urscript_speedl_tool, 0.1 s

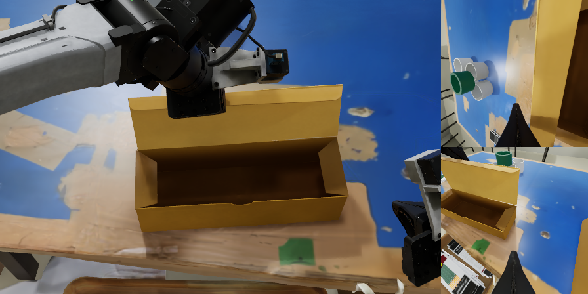R 216 625 294, -36 55 76, 91 0 42, 0. L -22 593 464, 21 86 47, 8 46 -88, 0. Camera 742, -1 85 53, 100 1 0

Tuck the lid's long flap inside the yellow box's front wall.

speedl(in_tool([0.006, -0.001, -0.003, 0.00, 0.00, 0.00]), a=5) # right
rq_move(255) # right
speedl(in_tool([0.007, 0.069, -0.041, 0.16, -0.04, 0.08]), a=5) # left
rq_move(253) # left
